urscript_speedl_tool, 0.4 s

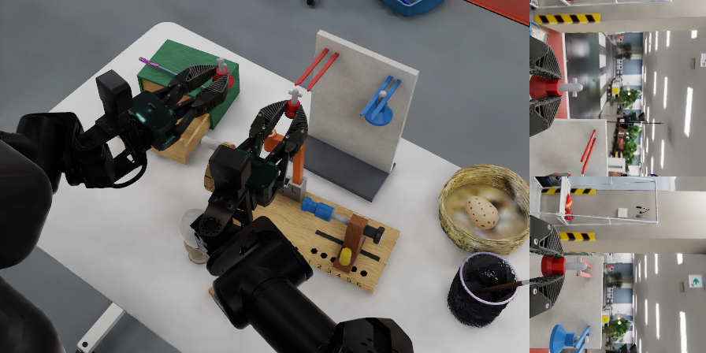R 43 736 665, 45 -11 89, 89 1 -45, 19. L -74 735 740, 72 -3 69, 69 0 -72, 19. Camera 967, 0 81 59, 100 0 0

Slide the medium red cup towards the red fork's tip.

speedl(in_tool([-0.002, 0.003, 0.017, 0.00, 0.00, 0.00]), a=5) # right
rq_move(255) # right
speedl(in_tool([0.000, 0.000, 0.000, 0.00, 0.00, 0.00]), a=5) # left
rq_move(255) # left
